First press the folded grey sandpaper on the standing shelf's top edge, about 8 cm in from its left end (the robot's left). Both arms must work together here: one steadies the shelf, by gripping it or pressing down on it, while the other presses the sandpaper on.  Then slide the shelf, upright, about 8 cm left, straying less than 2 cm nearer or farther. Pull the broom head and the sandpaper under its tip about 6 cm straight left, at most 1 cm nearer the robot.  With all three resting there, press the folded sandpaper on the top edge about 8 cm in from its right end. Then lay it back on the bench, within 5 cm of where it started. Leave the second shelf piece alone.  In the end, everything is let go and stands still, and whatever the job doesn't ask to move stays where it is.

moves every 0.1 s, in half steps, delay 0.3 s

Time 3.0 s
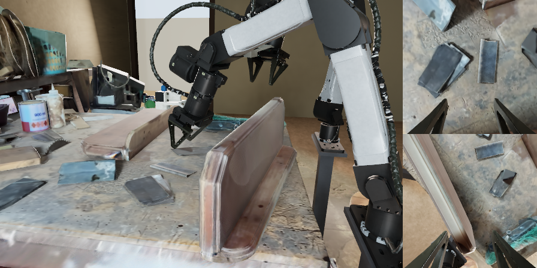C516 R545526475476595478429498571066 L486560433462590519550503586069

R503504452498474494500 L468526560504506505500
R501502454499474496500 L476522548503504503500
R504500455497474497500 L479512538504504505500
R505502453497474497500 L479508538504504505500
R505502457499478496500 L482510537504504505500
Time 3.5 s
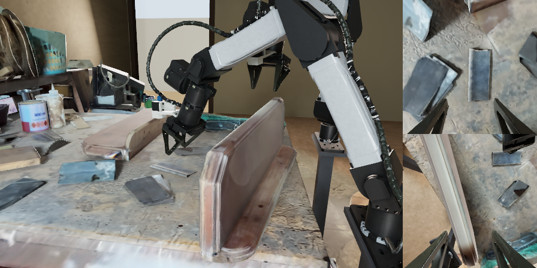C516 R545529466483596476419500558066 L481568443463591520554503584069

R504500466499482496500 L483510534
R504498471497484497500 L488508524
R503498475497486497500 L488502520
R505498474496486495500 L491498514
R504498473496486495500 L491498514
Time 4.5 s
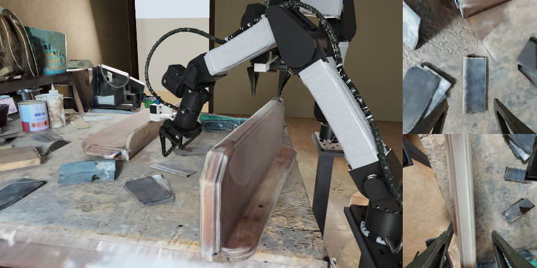C516 R545532455489596474409501542066 L479571449462590522555503583069

R509496494499496496500 L498502501
R507494497
R507494497
R506496498
R506502500
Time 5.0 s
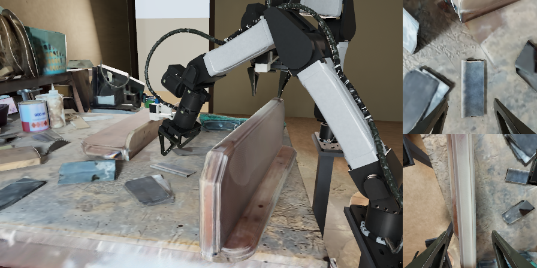C516 R545532454490596473408501540066 L478571450461589523556503583069

R504504500
R503504501
hold
hold
hold
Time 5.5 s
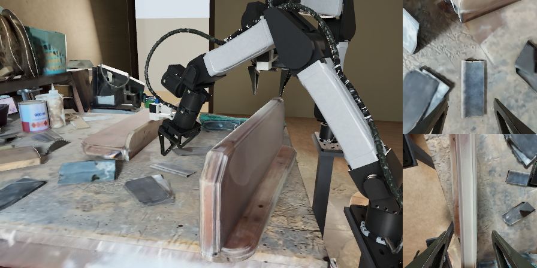C516 R545531454491596472408502539066 L478571450461589523556503583069

hold
L501520502
L502540506
L503560507499502498500
L509574505
L511568502
L511554502
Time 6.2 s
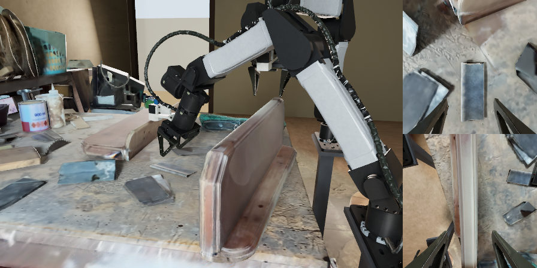C516 R546531454491596473408503539066 L477573451460589524556503583069

L507540502
L507534502
L508538499
L511542496
L513536495
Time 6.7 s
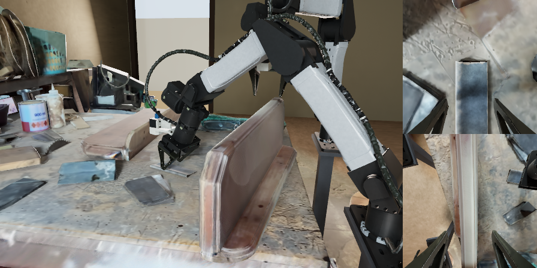C516 R546531454491596473408503539066 L477582452461589523556503583069

L513526495
L514524492496500495489
L516524492496500495489
L516524492496502495494
L516524492496502495500
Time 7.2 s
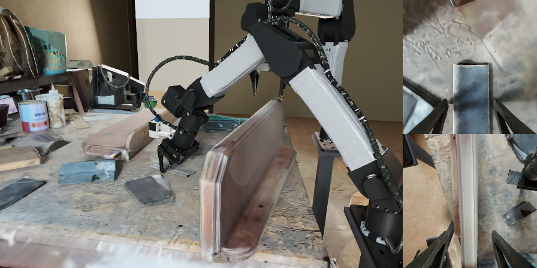C516 R546531454491596473408503539066 L476585453460588524556503583066

L518524491495502493500
L519524488495500493500
L519524488494500491494
L519524488494500491494
L518524486493500492500
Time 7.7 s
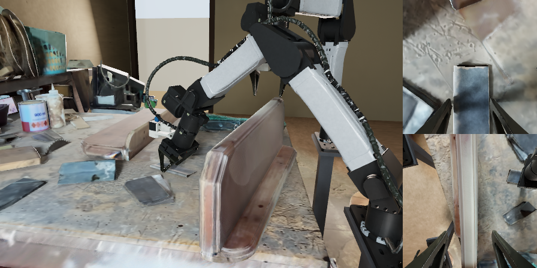C516 R546531454491596473408503539066 L476585453459588525556503583058

L518524486493500492500
L518524486493500492500
L518524486493500492500
L518524486493500492500
L518524486494500491500
L518524486494502491500
L518524486494500491500
L518524486493500492500
L518524486493500492492
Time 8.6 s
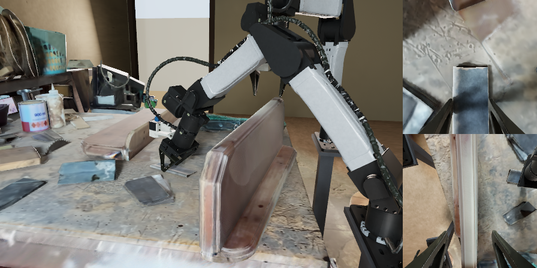C516 R546531454491596473408503539066 L476585453458587525556503583053

L518524486493500492492
L518524486492500490494
L518522486492500490495
L518524486492500490495
L518524486492500490490
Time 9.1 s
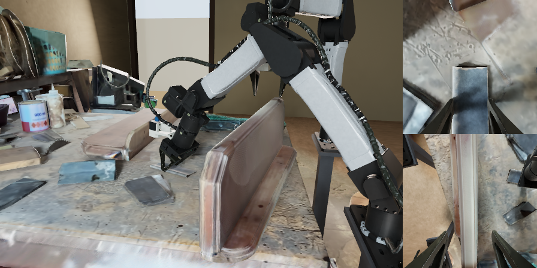C516 R546531454491596473408503539066 L476585453458587525556503583051

L516522487493500492490
L515520488494500491490
L515520488494500491490
L515520488494500491490
L515494488495500493490
L516468487495500493490
L520442475495502493490
L524416463495504493490
L519410467497504497490
L510390464504508505490
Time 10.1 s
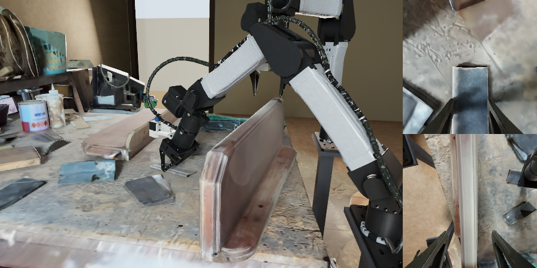C516 R546531454491596473408503539066 L476585453459588525556503583050

L496372463511508513490
L488354459515510518490
L467358483521508526490
L451366513525506531490
L455364511526508533490
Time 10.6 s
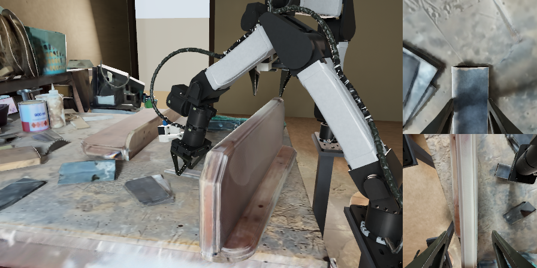C516 R546531454491596473408503539066 L488583441474595514559504581050

L462354496528510532490
L456354498528508534490
L447362512529504536490
L450362509527506537490
L453378512526506533490
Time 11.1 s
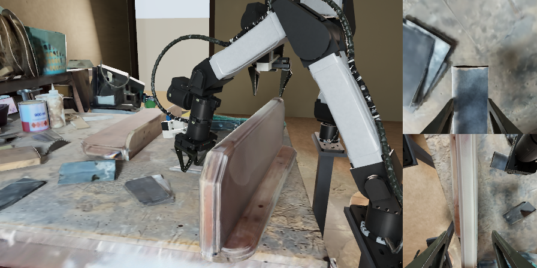C516 R546531454491596473408503539066 L491576434478597514562503578050

L460358496526508535490
L452362504527506537490
L460354492527508537490
L464348484526508535490
L464362490524508534490
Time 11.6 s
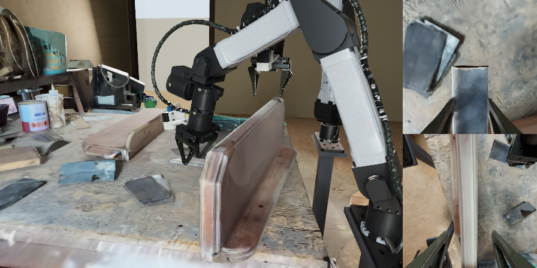C516 R546531454491596473408503539066 L492569429479596516564502577050

L458376503525506535490
L463372499525508535490
L467360487525510537490
L463360489526508539490
L467352481527508541490
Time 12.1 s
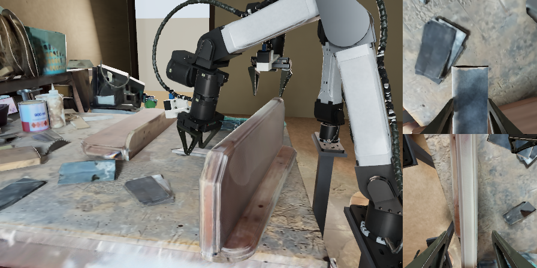C516 R546531454491596473408503539066 L494561423479596517566500575050

L466372496525508537490
L472370483524510540490
L475360473526510544490
L477344464527512547490
L472358479526510545490
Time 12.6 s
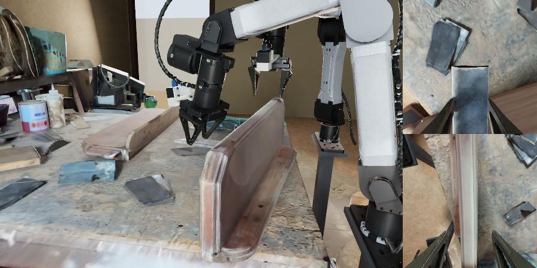C516 R546531454491596473408503539066 L496552416479596521568499573050

L469380497523508543490
L479384489520510540490
L486368471519510542490
L493348454520512546490
L495358461517510543490
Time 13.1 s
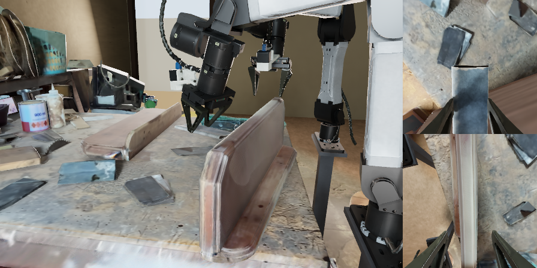C516 R546531454491596473408503539066 L497543410474593527570499571050

L499380475513508538490
L488376481514512542490
L485362472516512547490
L483340457519512555490
L480350471517510555490
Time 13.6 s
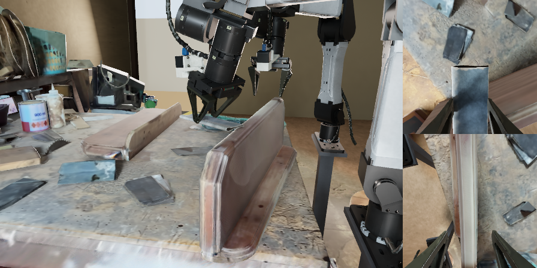C516 R546531454491596473408503539066 L500536402474592529572498569050

L479370491516510552490
L484372487513512551490
L486362471514514552490
L491342454514514557490
L489356468512512558490
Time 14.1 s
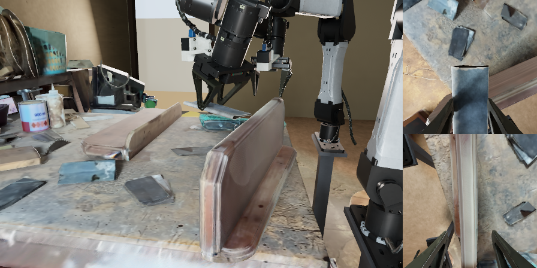C516 R546531454491596473408503539066 L503528395472590532574499567050

L491378488510512552490
L498380484507514551490
L497368465507514555490
L499352447504514561490
L498370462503514557490
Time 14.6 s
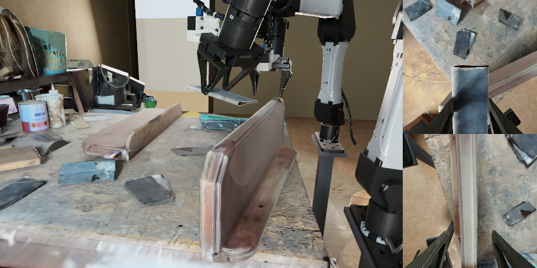C516 R546531454491596473408503539066 L504519388468588536576501565050

L507404463498522556490
L514436454496526555490
L512446448494526556490
R504512499 L504468466492524546490
R509524496 L493486492492526533490
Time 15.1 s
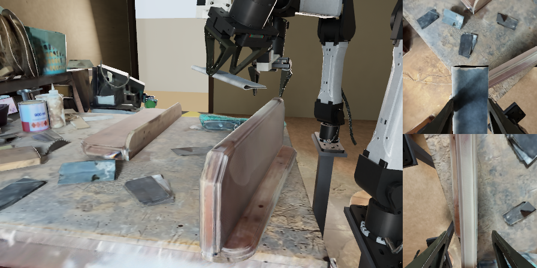C516 R546531454491596473408503539066 L506511378464585539579506561050

R513536495 L488510503491524521490
R509524494 L480492499492518524490
R502518495 L476498499492514523490
R498516494496502506500 L473500496492512523490
R500518496 L473506496491512521490
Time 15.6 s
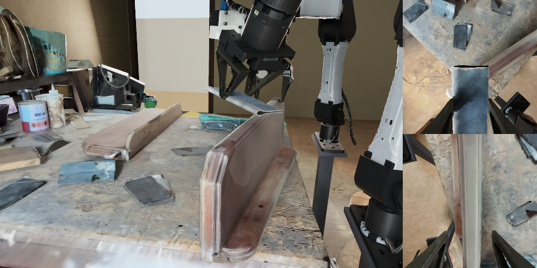C516 R547536454494596474408504538066 L511520372472586542585502553050

R500516496 L467502492491510521490
R499512496 L462492491491508525490
R499512496 L461484489490506530490
R499512498 L460480492492506533490
R499512498 L460478490492506533490
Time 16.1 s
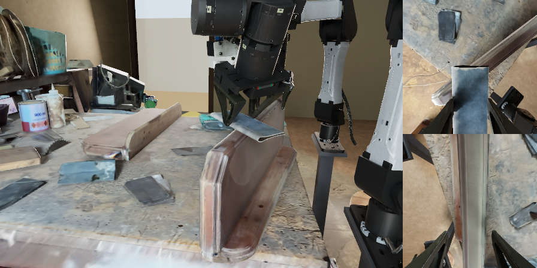C516 R548540453493596474408504538066 L513530373486589544587490548050

R501512497 L458476491492506535490
R499510498 L456476492492504535490
R501510497 L456476492492504535490
R501508497 L456476492492504535490
R502504499 L455470490493504537490
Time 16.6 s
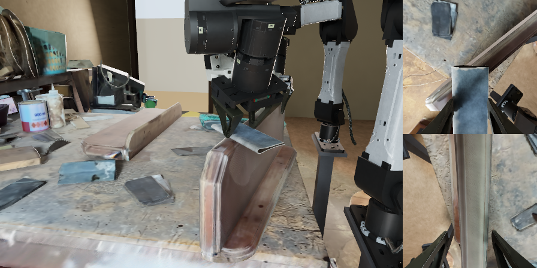C516 R548543453493596474408504538066 L513535373491590543588487546050

L455466490493504537490
L453462490494504539490
L453460490494502539490
L453460490494502539490
L456458492494502539490
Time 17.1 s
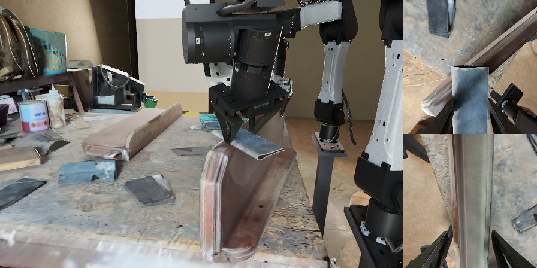C516 R547545453493596473408504538066 L514537373493590543588485545050

L460460492493502537490
L465462492495502532490
L472470494497500525490
L481486497499500513490
L491498499
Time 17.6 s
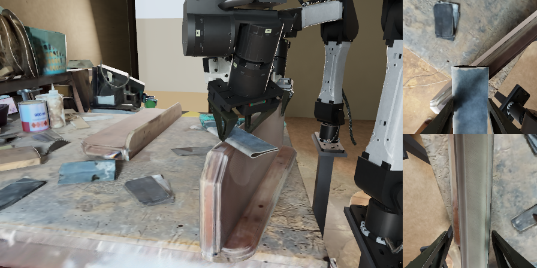C516 R548544453492596473408503539066 L511535373486590542589493544050

hold
hold
hold
hold
R500500500500500500460
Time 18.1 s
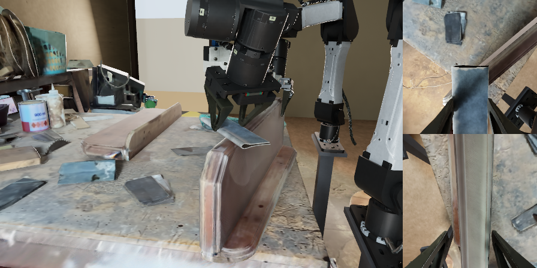C516 R548544453492596473408503539066 L508532372479589541590502544050

R500500500500500500460
R500500500500500500477
R505500496497498497488
R505500496499498496488
R505500496499498496488
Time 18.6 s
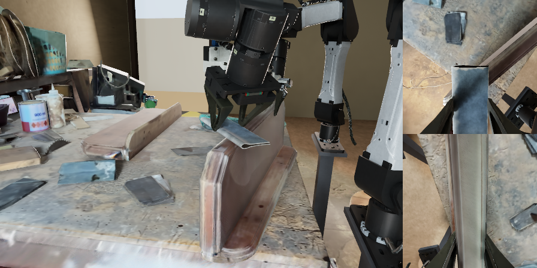C516 R547545453490596473408501539037 L508532372479589541590502544050

R505500496 L501516502
R503500497 L499528503
R503500497 L497534503
R505500496 L494532502
R503500497 L493524503
R503500497 L494522502
R503500497 L495516504
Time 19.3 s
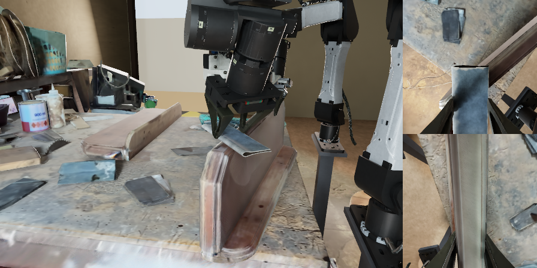C516 R547545453490596473408501539037 L509535373481589541590500544050

R503500497 L497514503
R503500497 L497518503
R503500497 L496524501
R503500497 L497526503
R503500497 L497524503
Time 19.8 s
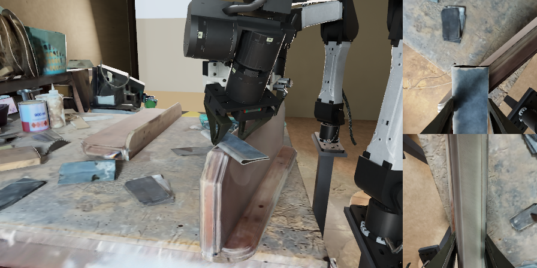C516 R547545453490596473408501539037 L508538372480589541590501544050

R503500497 L497524503
R503500497 L497524503
R505500496 L497524503
R503500497 L499524503
R503500497 L498524501
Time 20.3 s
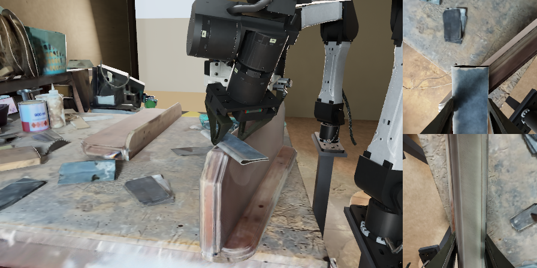C516 R547545454490596473408502539037 L508538373477588541590503544050

R503500497 L498524501
R503500497 L498524501
R503500497 L497524499
R503500497 L497524499
R503500497 L498524501
R503500497 L498524501
R503500497 L498524501
R503500497 L497504499
R503500497 L498484501
R503500497 L498462501
R503500497 L498440501
R495490487493498505490 L503432501500500504490
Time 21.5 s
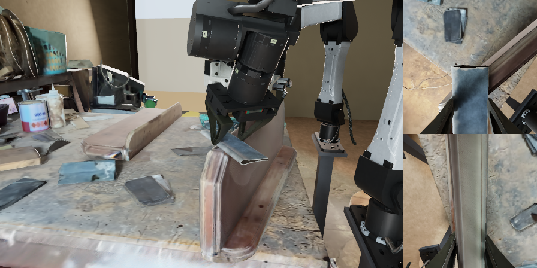C516 R547545454491596474408502539037 L508538373477588541590503544050

R489480477488498509490 L510436503501500508490
R483470468482496514490 L514462503
R476462460477496518490 L513474506
R472450451472494522490 L510478505
R467440442466492524490 L508478503
